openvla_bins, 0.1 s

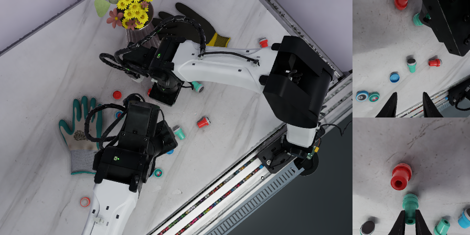R -24 -71 750, -3 18 98, 39 -90 18, 16. L -32 47 657, 27 -12 95, 84 -45 -30, 37. Camera 773, 0 -18 -98

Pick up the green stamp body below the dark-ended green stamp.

128 128 128 128 128 128 80 128 128 128 128 128 128 99
